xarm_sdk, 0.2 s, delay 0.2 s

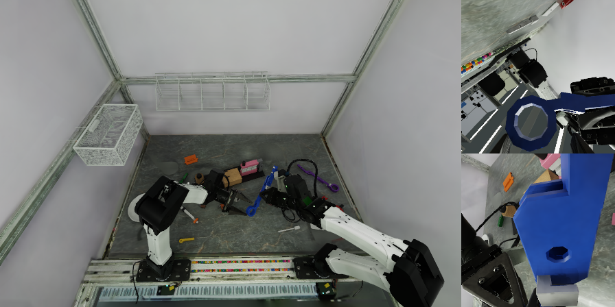R 251 -92 151, 51 60 -61, 4 -73 -69, 10. L 207 -21 123, -41 -90 -13, 69 -40 61, 54. Camera -114 58 871, 64 -2 -77, -2 -100 1
right.set_servo_cartesian([251.1, -91.8, 150.6, -131.7, -23.5, -20.7])
right.set_gripper_position(89)
left.set_servo_cartesian([206.8, -21.3, 122.9, 102.1, 51.6, -14.7])
left.set_gripper_position(490)

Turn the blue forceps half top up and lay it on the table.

right.set_servo_cartesian([252.8, -88.0, 159.1, -129.0, -23.7, -22.0])
right.set_gripper_position(0)
left.set_servo_cartesian([208.0, -7.8, 121.8, 102.7, 52.0, -14.7])
left.set_gripper_position(492)
